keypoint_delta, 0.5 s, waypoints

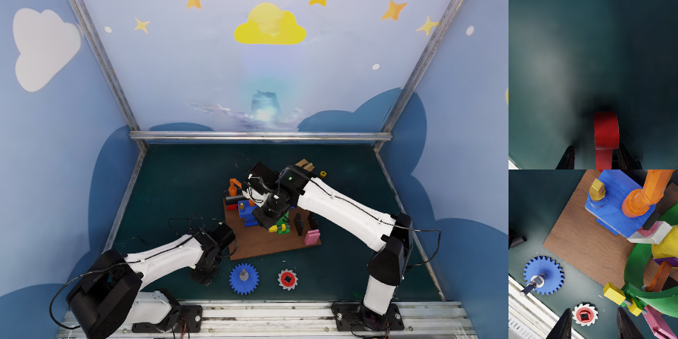R 44 685 369, -19 97 14, 71 4 71, 38. L -143 863 261, -8 100 1, 38 2 93, 36. Camera 879, 1 77 64, 100 -2 0

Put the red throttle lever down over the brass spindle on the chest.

R547558405527508473544506472 L501501503501499509498501501
